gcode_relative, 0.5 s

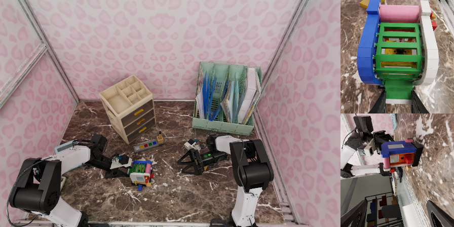R 242 -99 118, -24 95 -22, 0 -23 -97, 95. L 235 152 76, -7 -76 -65, -100 7 2, 35. Camera -103 -57 912, 63 2 -77, 1 -100 -1

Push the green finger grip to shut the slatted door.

T1 G91 G1 X0.0 Y0.0 Z0.0 A0.0 B0.0 C0.0 S95.8
T2 G91 G1 X-1.2 Y0.0 Z-0.5 A0.2 B0.5 C0.0 S22.4
